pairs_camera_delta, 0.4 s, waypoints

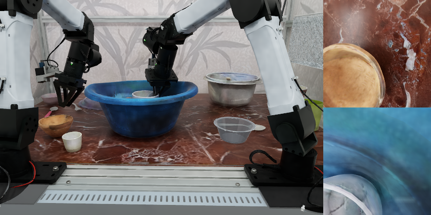R -18 -48 831, -21 74 64, 93 -5 37, 9. L -308 -14 736, -29 95 7, 3 -7 100, 36. Camera 303, 0 -95 -31

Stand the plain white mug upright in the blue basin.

R: position x=+0 y=-2 z=-1 rotation rx=+0.1 ry=+0.0 rz=-0.2 grip=+13 | L: position x=-3 y=+7 z=+3
